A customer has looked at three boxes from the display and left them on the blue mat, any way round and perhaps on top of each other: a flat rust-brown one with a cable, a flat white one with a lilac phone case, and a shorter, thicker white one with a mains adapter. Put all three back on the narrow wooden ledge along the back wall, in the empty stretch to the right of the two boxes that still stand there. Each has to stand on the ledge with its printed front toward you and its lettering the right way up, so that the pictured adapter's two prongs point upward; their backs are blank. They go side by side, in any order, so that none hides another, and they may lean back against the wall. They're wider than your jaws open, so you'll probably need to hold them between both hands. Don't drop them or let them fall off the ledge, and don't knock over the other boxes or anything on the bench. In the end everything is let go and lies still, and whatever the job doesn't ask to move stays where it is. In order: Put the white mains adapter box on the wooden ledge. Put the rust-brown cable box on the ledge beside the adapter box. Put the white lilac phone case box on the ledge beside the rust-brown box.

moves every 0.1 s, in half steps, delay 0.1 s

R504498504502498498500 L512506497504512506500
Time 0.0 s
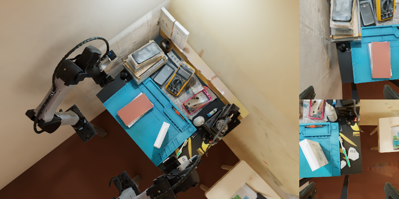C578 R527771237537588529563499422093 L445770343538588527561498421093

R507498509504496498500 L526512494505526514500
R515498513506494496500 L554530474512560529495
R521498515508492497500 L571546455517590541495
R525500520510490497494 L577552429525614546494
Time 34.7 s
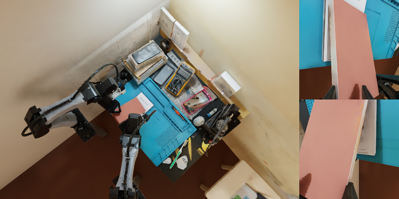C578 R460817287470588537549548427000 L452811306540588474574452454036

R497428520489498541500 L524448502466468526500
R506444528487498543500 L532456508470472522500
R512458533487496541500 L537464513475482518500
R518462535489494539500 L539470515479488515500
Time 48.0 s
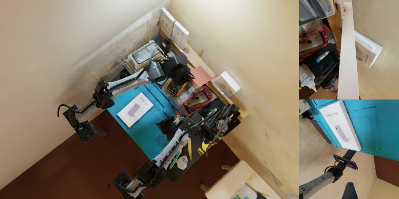C578 R501806286437573527526552419000 L546791342578562500556430545010

R496498498 L515476511507500488491
R496498498 L509484509505500492491
R498498498 L506492504
R498498496 L502496502
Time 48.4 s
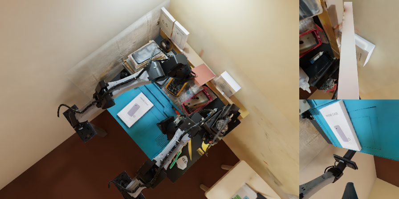C578 R501806286437573527526552419000 L548789343581558502552426543010

R498498498
R496498498
R498498498
R498498496 L500512502
R498498496 L502520504498500504491
R498498498 L509542511495500508491
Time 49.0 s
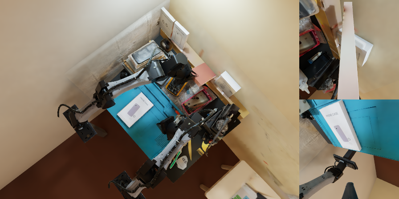C578 R501806286437573527526552419000 L549789344582558502552426542010

R496498498 L517564515491502511491
R498498498 L515570517491500513491
R498498498 L507568516491500515491
R498498496 L501552514491500511491
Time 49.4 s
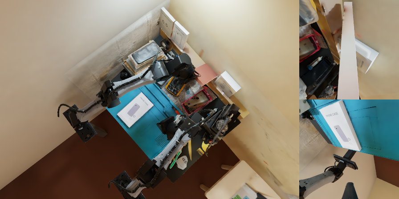C578 R501806286437573527526552419000 L553799347579561501555429544010

R498498498 L501534514491500507491
R496498498 L499516510494500504508
R496498498 L498506506496500502500
R498498496 L500498506498500498514
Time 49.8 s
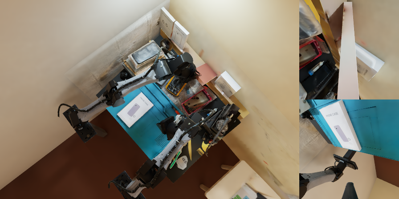C578 R501806286437573527526552419000 L555800348579561501554429544013

R498498496 L505488510503500492512
R498498496 L513474515509500483516
R496498498 L517464519516500477509
R498498496 L513444519520500471516
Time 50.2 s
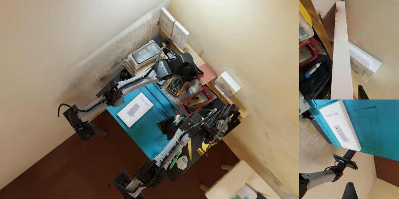C578 R501806286437573527526552419000 L557803349582558502552425542033

R498498498 L515408521525498462511
R498498498 L513392521529498458517
R496498498 L513390521531498456511
R496498498 L513392521533498456515
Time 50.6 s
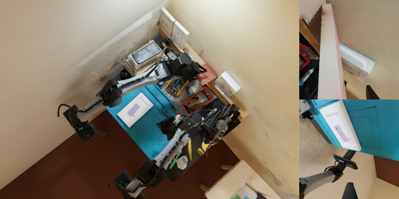C578 R501806286437573527526552419000 L560798351589546507541415534052

R498498498 L512392523533498454510
R498498496 L514396523535498454511
R498498496 L514402525535498454506
R496498498 L518414529535498454506
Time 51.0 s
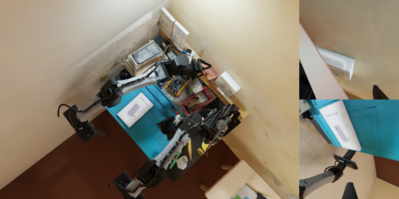C578 R501806286437573527526552419000 L564787354596523512521404518068

R496498498 L522432534535498456500
R498498498 L527472540528498468500
R498498496 L533510544521498479500
R498498496 L530524538513498491500
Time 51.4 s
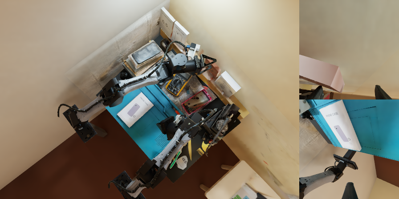C578 R501806286437573527526552419000 L569780358599504514503400504070

R496498496 L520524529506498496500
R496498496 L511510519504500498500
R496498496 L505504512
R496498496 L501510510
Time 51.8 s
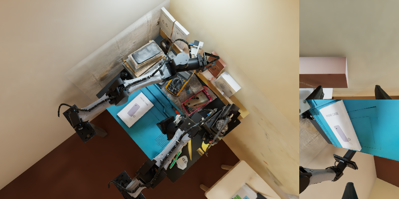C578 R501806286437573527526552419000 L572780361599497515497400500070

R496498496 L501524510498500506500
R496498496 L499534510497500510500
R496498496 L501536510495500510500
R496498496 L499534510495500510500
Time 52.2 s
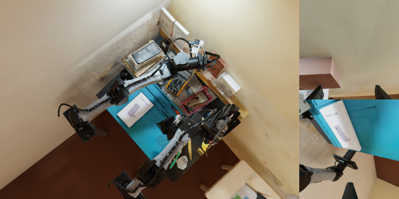C578 R501806286437573527526552419000 L572778361599496515496400499070

R496498496 L499534510495500510500
R496498496 L499530510497500508500
R496498496 L500524506498500506500
R496498496 L502520500
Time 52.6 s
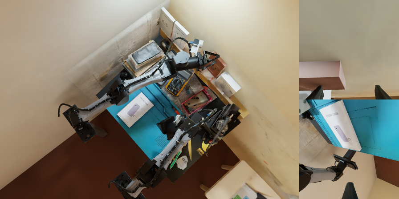C578 R501806286437573527526552419000 L572780363599499516499400500070

R496498496 L502518498
R496498496 L502512498
R496498496 L502506498
R496498496
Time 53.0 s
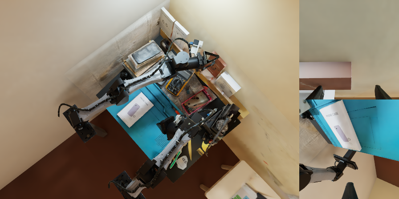C578 R501806286437573527526552419000 L572783363599501516501400501070

R498498498 L500496498
R496498498 L500494498
R496498496 L500492498
R498498496 L500492498
R498498496 L500492498
R496498498 L500492498
R496498498 L500492498
R496498496 L500492498
R498498496 L496486498500500498505
R498498496 L494480496500500496505
